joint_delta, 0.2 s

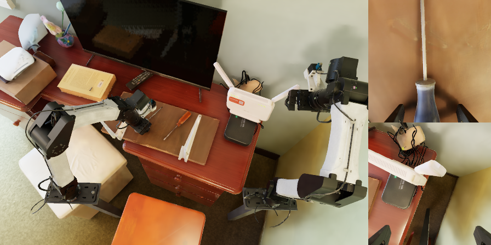R joints -13 77 97 -84 -6 -11, 272 -445 308, 45 1 -89, -1 -100 -2, 95. L joints -40 108 69 -36 0 -1, 302 148 34, 19 -16 -97, -63 -78 0, 61. Camera -163 -42 962, 47 0 -88, 3 -100 1

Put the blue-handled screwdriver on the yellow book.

L505503495509503499457
